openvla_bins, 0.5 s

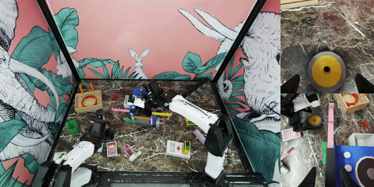R -17 99 814, -64 38 67, 12 -80 58, 40. L -229 235 904, -7 0 100, 100 -6 7, 94. Camera 888, 1 -63 -77

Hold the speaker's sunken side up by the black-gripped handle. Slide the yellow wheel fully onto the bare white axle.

127 129 130 128 128 127 106 126 128 139 128 128 128 253
